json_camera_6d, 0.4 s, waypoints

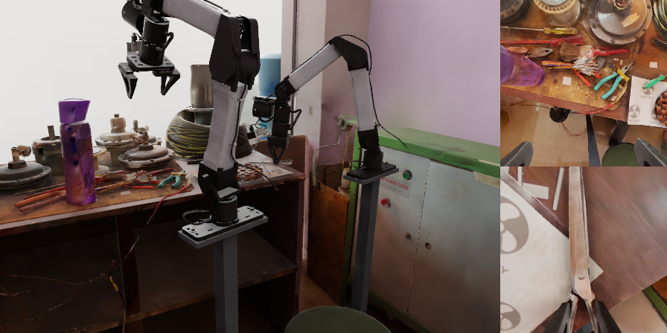R 94 -26 1401, -9 95 30, 24 -27 93, 26. L -269 -196 1028, -28 76 59, 76 -20 61, 92. Camera 413, 0 -95 -30
{"right": {"position": [0.094, -0.026, 1.401], "rotation": [-0.967, -0.156, 0.201, 0.238, -0.272, 0.933], "gripper": 0.026}, "left": {"position": [-0.269, -0.196, 1.028], "rotation": [-0.581, -0.623, 0.524, 0.764, -0.195, 0.615], "gripper": 0.092}}

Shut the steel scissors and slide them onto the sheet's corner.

{"right": {"position": [0.080, -0.041, 1.384], "rotation": [-0.777, -0.332, 0.534, 0.615, -0.226, 0.755], "gripper": 0.000}, "left": {"position": [-0.269, -0.196, 1.028], "rotation": [-0.581, -0.623, 0.524, 0.764, -0.195, 0.614], "gripper": 0.092}}
